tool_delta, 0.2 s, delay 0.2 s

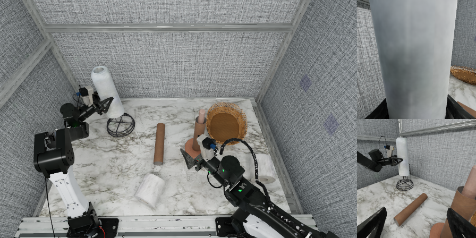R 49 618 365, -65 2 76, 76 0 65, 91. L -352 626 648, 70 -17 70, 71 1 -71, 67. Camera 882, 0 78 62, 100 0 0

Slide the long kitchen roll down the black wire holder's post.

R500500500 L454505489499501501489
